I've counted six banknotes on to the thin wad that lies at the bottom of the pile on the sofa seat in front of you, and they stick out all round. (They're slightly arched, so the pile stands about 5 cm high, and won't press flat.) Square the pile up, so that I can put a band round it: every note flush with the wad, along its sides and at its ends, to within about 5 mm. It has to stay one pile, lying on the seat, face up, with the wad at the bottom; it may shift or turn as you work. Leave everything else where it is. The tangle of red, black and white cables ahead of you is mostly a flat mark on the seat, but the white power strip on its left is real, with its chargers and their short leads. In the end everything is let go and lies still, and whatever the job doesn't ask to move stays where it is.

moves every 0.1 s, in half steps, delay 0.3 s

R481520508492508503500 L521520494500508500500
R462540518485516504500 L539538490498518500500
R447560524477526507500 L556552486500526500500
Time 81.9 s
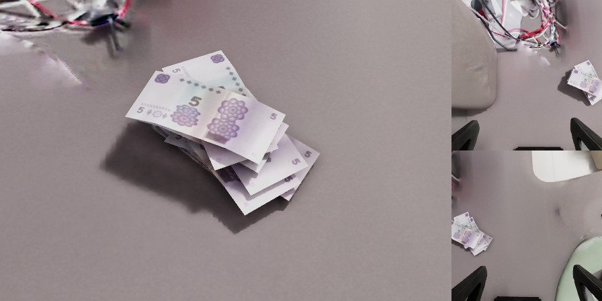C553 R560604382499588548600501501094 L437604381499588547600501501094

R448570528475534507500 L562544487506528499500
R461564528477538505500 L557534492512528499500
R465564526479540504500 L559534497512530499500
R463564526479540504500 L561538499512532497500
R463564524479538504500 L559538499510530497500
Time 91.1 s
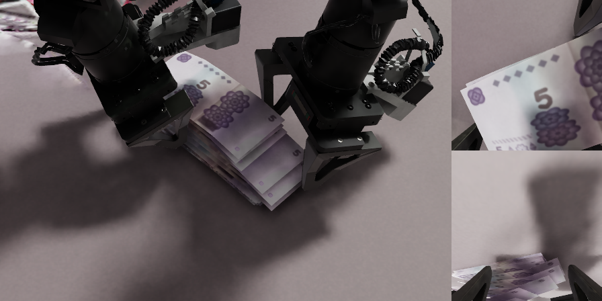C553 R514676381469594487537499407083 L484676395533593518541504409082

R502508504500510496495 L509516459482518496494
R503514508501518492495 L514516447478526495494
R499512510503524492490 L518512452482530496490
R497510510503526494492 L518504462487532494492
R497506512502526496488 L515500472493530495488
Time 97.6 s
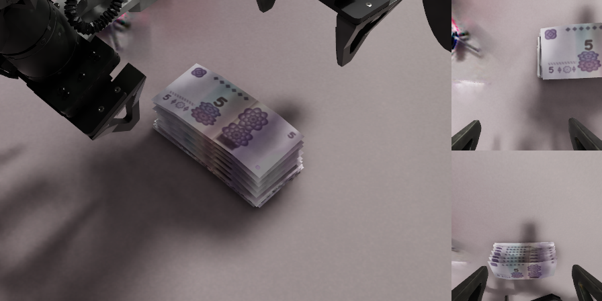C553 R517655399490599490570500429092 L470663388529591530572501430090

hold
hold
hold
hold
hold
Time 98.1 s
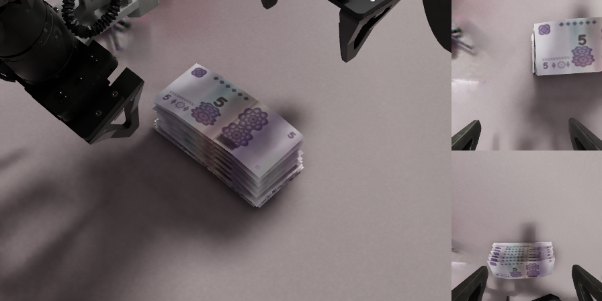C553 R518654399491599490570499429092 L470663387530591528570498429090

hold
hold
hold
hold
hold
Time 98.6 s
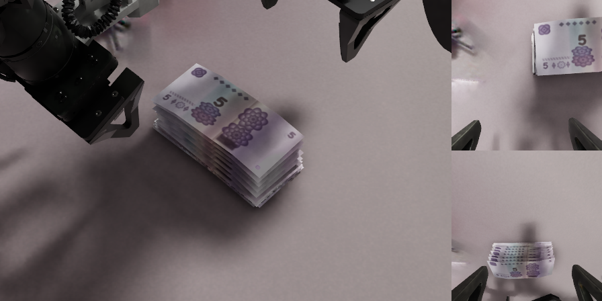C553 R518654399491599490570499429092 L470663387530591528570498429090

hold
hold
hold
hold
hold
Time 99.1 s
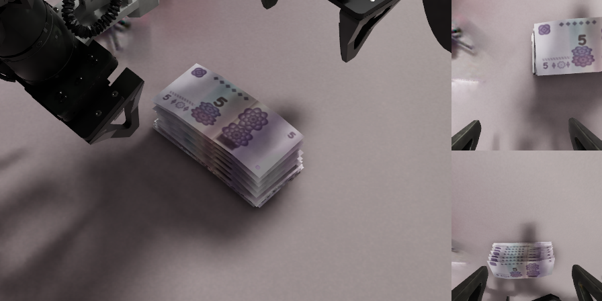C553 R518654399491599490570499429092 L470663387530591528570498429090

done
